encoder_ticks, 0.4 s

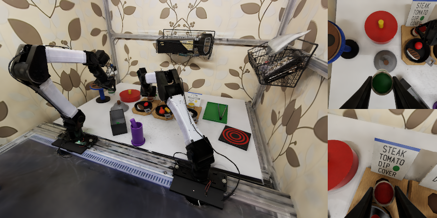R joints 48 148 129 -33 22 24, 479 121 64, 66 18 -73, 27 -96 1, 44. L joints -2 69 56 -46 -1 0, 302 298 158, 49 -1 -87, -2 -100 0, 44. Camera -390 -300 533, 80 29 -52, 34 -94 0
2589,3732,3520,1667,2294,2321,44,2022,2837,2681,1520,2041,2048,44

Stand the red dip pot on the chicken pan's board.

2563,3450,3247,1672,2297,2321,37,1932,2963,2824,1509,2030,2019,34
